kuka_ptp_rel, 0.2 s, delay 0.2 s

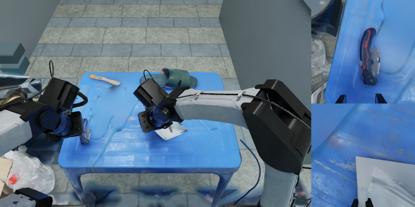R joints 50 111 73 -27 3 27, 297 23 50, 31 29 -91, 39 -91 -16, 9. L joints -19 66 43 -47 -13 -30, 244 265 107, 40 10 -91, 24 -97 -1, 32. Camera -85 -1 692, 59 0 -81, 0 -100 0

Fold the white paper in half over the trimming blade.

R: PTP_REL {A1 -0.52, A2 -0.42, A3 -0.52, A4 0.43, A5 -0.70, A6 0.27}
R: GRIP(2.1)
